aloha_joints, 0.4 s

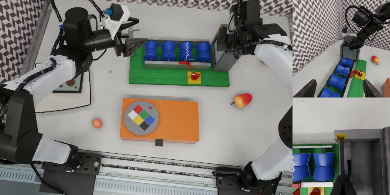R joints 15 110 88 -39 5 9, 468 -200 136, 50 4 -86, 7 -100 -1, 5. L joints -9 90 51 26 54 10, 392 104 260, 44 -89 -11, -90 -44 0, 70. Camera -11 50 799, 33 2 -94, 10 -99 1
[-0.157, 1.564, 0.898, 0.456, 0.938, 0.173, 0.76, 0.254, 1.912, 1.543, -0.681, 0.093, 0.152, 0.05]

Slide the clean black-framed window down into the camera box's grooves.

[-0.157, 1.563, 0.897, 0.456, 0.938, 0.173, 0.76, 0.256, 1.917, 1.545, -0.681, 0.099, 0.151, 0.24]
